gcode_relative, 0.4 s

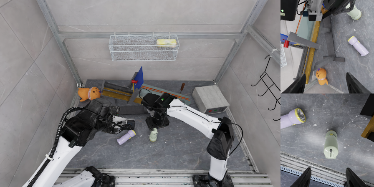R 240 -12 167, 1 8 -100, 35 -93 -7, 61. L 225 173 313, 61 -34 -72, -74 11 -67, 72. Camera -114 72 896, 63 0 -77, -1 -100 0

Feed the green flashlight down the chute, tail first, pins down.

T1 G91 G1 X-0.7 Y0.2 Z-1.6 A0.1 B0.0 C-0.3 S61.9
T2 G91 G1 X1.2 Y-1.5 Z2.7 A-0.1 B-0.3 C-0.3 S72.0
